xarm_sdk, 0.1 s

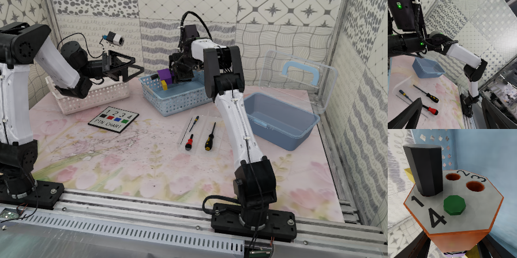R 585 14 109, 49 54 -68, -60 -36 -71, 63. L 359 85 241, 9 -99 13, -74 2 67, 85. Camera -486 -237 638, 80 13 -59, 16 -99 0
right.set_servo_cartesian([584.6, 13.8, 109.1, -133.8, 8.3, -50.3])
right.set_gripper_position(571)
left.set_servo_cartesian([359.3, 84.9, 240.6, 79.3, -46.9, 13.2])
left.set_gripper_position(776)

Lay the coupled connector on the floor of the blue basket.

right.set_servo_cartesian([582.5, 14.3, 66.4, -137.2, 10.3, -49.9])
right.set_gripper_position(476)
left.set_servo_cartesian([359.3, 84.9, 240.5, 79.3, -46.8, 13.2])
left.set_gripper_position(777)
